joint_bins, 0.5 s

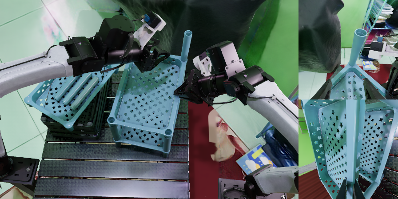R joints 34 76 64 -42 -32 52, 223 -136 211, 11 72 -69, -8 -68 -73, 11. L joints -57 108 100 -19 -2 -6, 317 -73 290, 52 -73 -45, -79 -61 7, 53. Camera -220 -93 988, 47 5 -88, 11 -99 0

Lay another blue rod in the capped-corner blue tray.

128 129 129 127 128 128 0 127 154 138 169 132 137 145
